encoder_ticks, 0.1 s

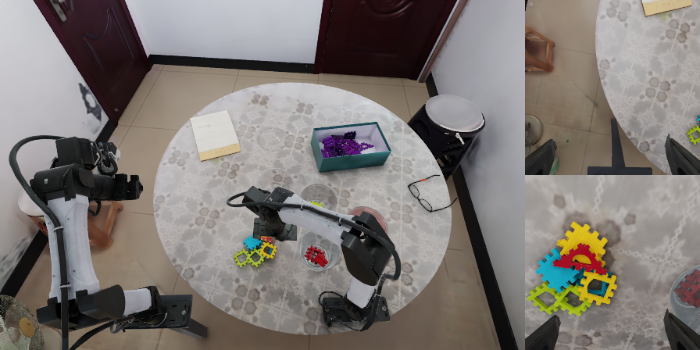R joints 50 101 77 -65 4 55, 214 -68 101, 6 -2 -100, -8 -100 2, 89. L joints 13 77 99 -85 7 10, 271 356 319, 47 -1 -88, 3 -100 3, 92. Camera -136 -34 980, 56 0 -83, -2 -100 -2
2619,3195,2922,1306,2095,2671,89,2200,2925,3178,1077,2132,2166,92

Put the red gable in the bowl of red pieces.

2639,3249,2968,1328,2107,2785,91,2200,2925,3178,1077,2132,2166,92
